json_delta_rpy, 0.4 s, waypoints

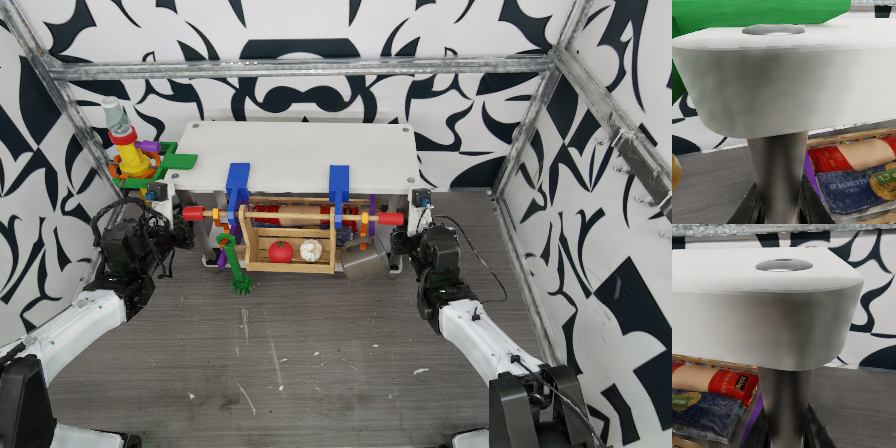R 438 -228 259, 98 15 -14, 15 -99 0, 24. L 458 232 259, 96 -24 -15, -24 -97 -1, 24. Camera -110 -83 889, 63 0 -77, -1 -100 -1

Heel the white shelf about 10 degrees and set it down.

{"right": {"position": {"x": 9.2, "y": 0.8, "z": -1.0}, "rotation": {"roll": -0.5, "pitch": 1.1, "yaw": 0.5}, "grip": 0.00}, "left": {"position": {"x": 9.1, "y": -0.1, "z": 0.0}, "rotation": {"roll": 0.0, "pitch": 0.3, "yaw": 0.0}, "grip": 0.00}}
